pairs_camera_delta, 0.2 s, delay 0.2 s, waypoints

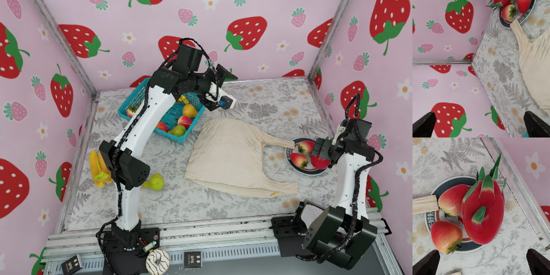R 450 58 847, 23 7 97, 91 34 -24, 91. L 72 -155 773, 81 4 59, -38 80 47, 92. Camera 900, -2 -54 -84

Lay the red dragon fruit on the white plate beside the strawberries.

R: position x=-1 y=-1 z=-7 rotation rx=-0.1 ry=-0.4 rz=-0.3 grip=+1 | L: position x=+0 y=+0 z=-1 rotation rx=-0.2 ry=+0.3 rz=-0.1
